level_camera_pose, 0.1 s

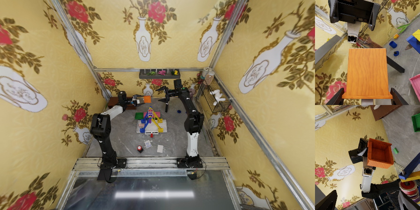R 5 551 577, -97 24 5, 20 89 -41, 88. L -134 620 594, 97 6 22, 9 78 -62, 63. Camera 893, 0 76 65, 100 1 0
R501638394403524505520589459088 L467655398597506522509578438063

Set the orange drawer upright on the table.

R500635392402519500517588455088 L470644394599494515513585449022
